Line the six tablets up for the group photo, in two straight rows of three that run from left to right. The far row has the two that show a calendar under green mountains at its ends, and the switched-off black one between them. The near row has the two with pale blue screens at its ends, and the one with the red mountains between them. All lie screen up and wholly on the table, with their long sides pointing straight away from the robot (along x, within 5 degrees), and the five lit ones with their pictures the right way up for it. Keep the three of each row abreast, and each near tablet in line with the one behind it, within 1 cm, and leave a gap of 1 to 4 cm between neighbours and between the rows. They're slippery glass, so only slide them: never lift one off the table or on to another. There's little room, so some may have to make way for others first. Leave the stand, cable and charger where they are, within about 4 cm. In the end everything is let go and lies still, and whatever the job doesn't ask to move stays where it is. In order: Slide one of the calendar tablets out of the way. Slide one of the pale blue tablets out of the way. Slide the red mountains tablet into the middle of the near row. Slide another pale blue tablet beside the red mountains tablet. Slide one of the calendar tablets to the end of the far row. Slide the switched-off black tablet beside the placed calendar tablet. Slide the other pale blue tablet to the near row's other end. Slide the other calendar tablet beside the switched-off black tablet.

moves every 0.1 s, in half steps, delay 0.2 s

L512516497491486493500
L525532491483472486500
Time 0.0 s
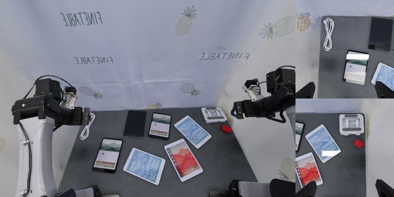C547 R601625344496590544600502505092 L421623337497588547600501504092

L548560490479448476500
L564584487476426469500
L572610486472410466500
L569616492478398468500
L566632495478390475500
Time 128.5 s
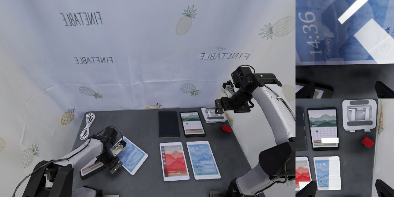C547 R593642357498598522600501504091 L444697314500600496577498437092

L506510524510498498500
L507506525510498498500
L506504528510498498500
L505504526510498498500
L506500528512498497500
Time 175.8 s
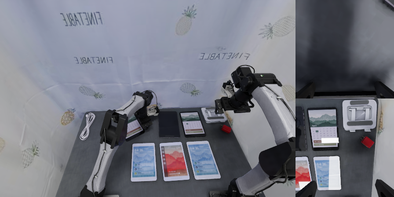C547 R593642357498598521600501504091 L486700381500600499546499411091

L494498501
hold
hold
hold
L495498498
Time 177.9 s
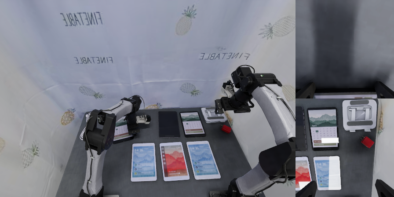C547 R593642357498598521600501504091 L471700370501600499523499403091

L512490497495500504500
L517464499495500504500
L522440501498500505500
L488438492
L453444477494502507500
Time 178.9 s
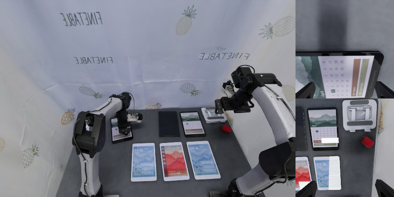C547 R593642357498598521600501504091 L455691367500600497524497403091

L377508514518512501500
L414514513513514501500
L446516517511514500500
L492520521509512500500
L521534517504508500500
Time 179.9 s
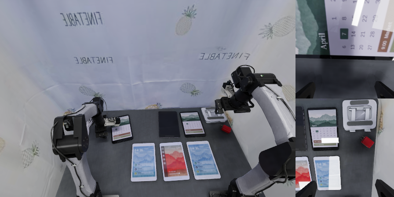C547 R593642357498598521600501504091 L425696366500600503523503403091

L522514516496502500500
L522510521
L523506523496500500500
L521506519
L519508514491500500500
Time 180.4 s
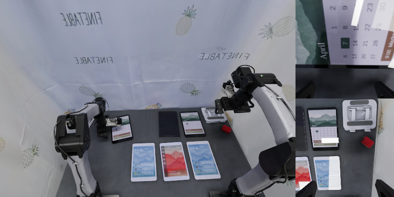C547 R593642357498598521600501504091 L427698367500600503522502402091

L518508507491500500500
L519508505489500500500
L518506501491500500500
L518506501491500500500
L517506499491500500500
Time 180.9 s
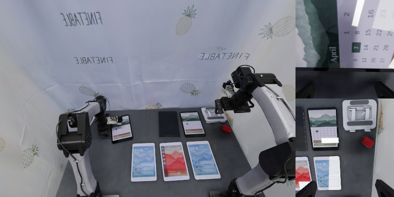C547 R593642357498598521600501504091 L427699370500600502522502402091

L517506499492500501500
L517508499494502501500
L517508499494502501500
L517508499494502501500
L517508499494502501500
L517508499494502501500
L517508499494502501500
L513506499494500501500
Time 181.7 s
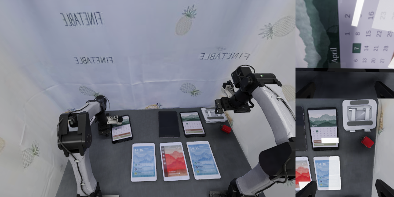C547 R593642357498598521600501504091 L428698370500600502522502402091

L506504499
hold
hold
hold
L500500500
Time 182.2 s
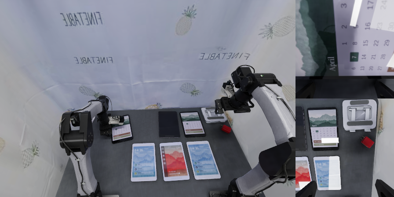C547 R593642357498598521600501504091 L430699370500600500521500402091

L504502500
L512502502
L517502504
L527500508500502500500
L533500510
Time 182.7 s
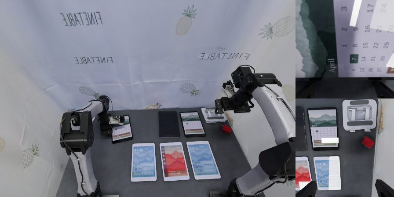C547 R593642357498598521600501504091 L431700370500600499522499402091

L542500512500506500500
L548502514499506498500
L549502513499506498500
L549504512499506498500
L548504510498506496500
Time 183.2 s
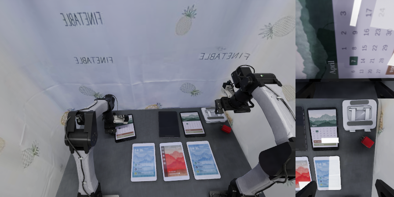C547 R593642357498598521600501504091 L437699373499600499518499402091

L548504510498508496500
L545504509498506496500
L544502507498506496500
L537502504498506496500
L532502504498506496500
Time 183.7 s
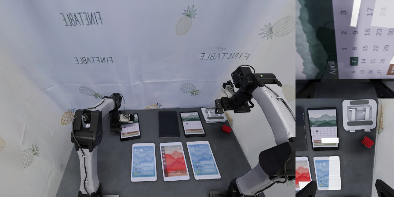C547 R593642357498598521600501504091 L445699375498600499514500401091

L524504500498506496500
L520504500498504496500
L514504498498504496500
L513504499
L510504498
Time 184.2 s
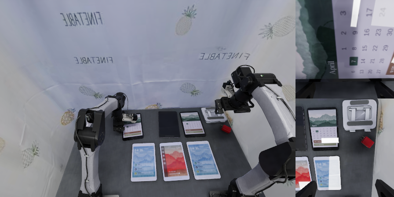C547 R593642357498598521600501504091 L449699376498600499511500401091

L510504498
L510504498
L510504498
L513504499
L510504498
L510504498
L508502499
L508502499
L508502499
L508502499
L508502499
L508502499
L506502499
L506502499
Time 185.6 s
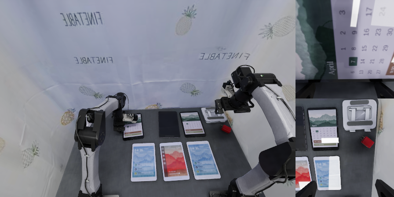C547 R593642357498598521600501504091 L450699376498600499510499401091

hold
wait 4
L503500501
L505500502
L515500504
L520500506
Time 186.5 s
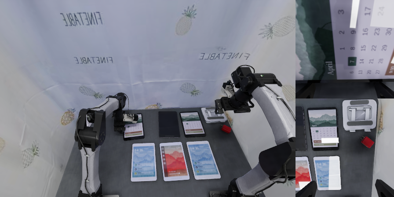C547 R593642357498598521600501504091 L451700376499600498510498401091

L530500509502502499500
L535500506500502500500
L538500507500502500500
L540500507500502500500
L537500506500502500500
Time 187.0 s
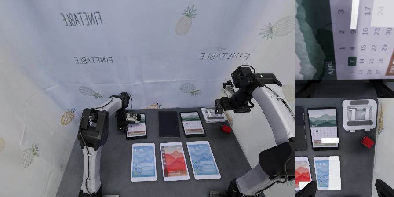C547 R593642357498598521600501504091 L457700377500600499506499400091

L533500505500502500500
L526500504500502500500
L519500505
L512500502499500503500
L507500501
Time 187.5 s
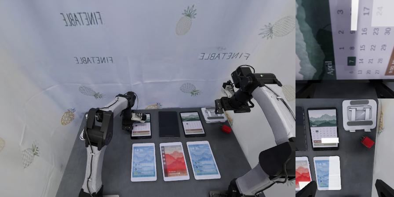C547 R593642357498598521600501504091 L464700378501600499501499400091

hold
hold
L496500500
L496500500
L496500500
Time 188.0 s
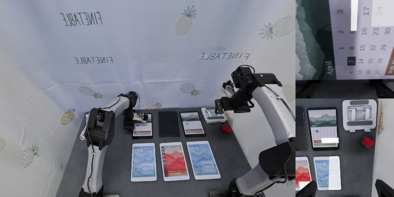C547 R593642357498598521600501504091 L466700379501600499500499400091

L496500500
L496500500
L496500502
L496500502
L494500502
L494500502
L494500502
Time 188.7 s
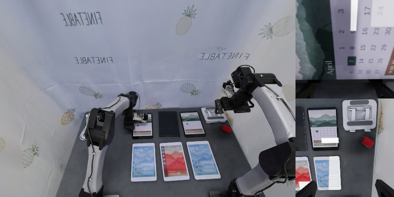C547 R593642357498598521600501504091 L466700379501600498501498400091

L494500502
L501500502
L505500502
L509500500
L510500502
L507500501
L503500503
L491484504504500498500
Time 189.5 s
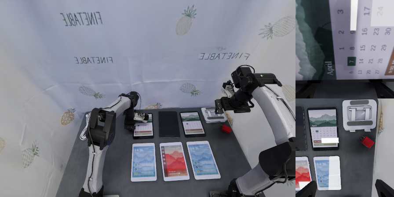C547 R593642357498598521600501504091 L467700378500600498502498400091

L479470507
L476448506506500498500
L478426505506502498500
L463410501508484499500
L449398498510468498500
L426372486514436496500
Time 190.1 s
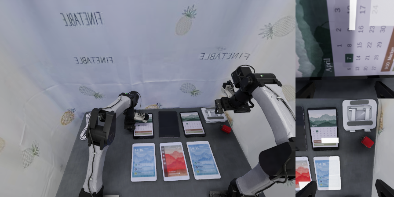C547 R593642357498598521600501504091 L467698378499600497502497400091

L410350478517412493500
L401340462518396492500
L402344449517388488500
L409358435514386487500
L414370428513386485500
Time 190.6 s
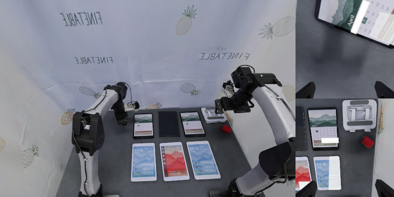C547 R593642357498598521600501504091 L453676376501600506543505410091

L418380418513386484500
L422382412514386481500
L432392409515392480500
L439402411516396482500
L457430427513420484500
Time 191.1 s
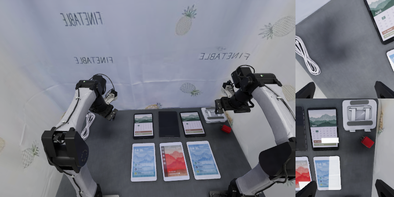C547 R593642357498598521600501504091 L438654364501599515588506453091

L470454446510442487500
L483478477506466493500
L490490498506482498500
L491490504508492499500
L492488506509496500500
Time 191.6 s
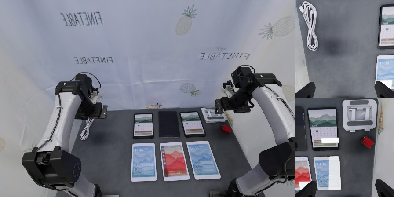C547 R593642357498598521600501504091 L431642351500598520600500499091

L492488506509496500500
L492488506509496500500
L492488506509498500500
L492488506509498500500
L492488506509498500500
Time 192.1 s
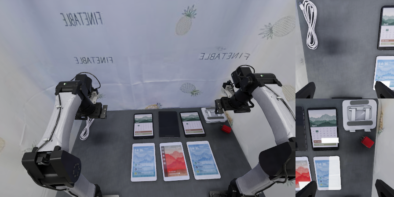C547 R593642357498598521600501504091 L431642351500598520600499501091

L492488506509498500500
L492488506509498500500
L492488506509498500500
L492490506509498500500
L493490503507498501500
L494490502507500501500
L496490502507500501500
L496490502507500501500
L496490502507500501500
L496490502507500501500
L496490502507500501500
L496490502507500501500
L497492503
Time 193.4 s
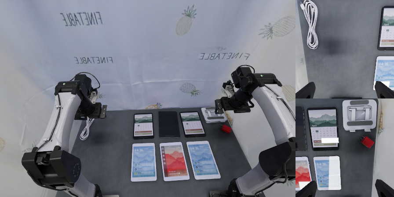C547 R593642357498598521600501504091 L430642351500598520600499502091

L497498503
L497502503
L499504503
L499504503
L499504503
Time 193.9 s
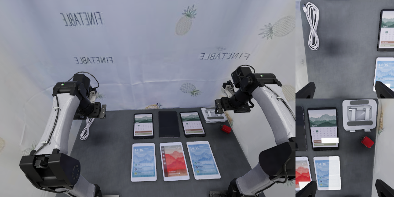C547 R593642357498598521600501504091 L430640351500597523600499502091

L499504503
hold
hold
hold
hold
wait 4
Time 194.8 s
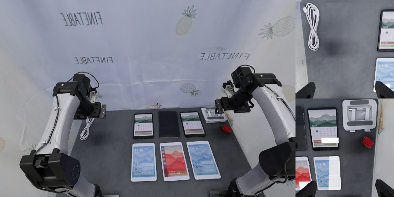C547 R593642357498598521600501504091 L430641352500597524600499502091

hold
hold
hold
hold
hold
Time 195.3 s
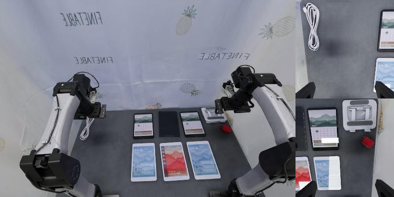C547 R593642357498598521600501504091 L430641352500597524600499502091

done
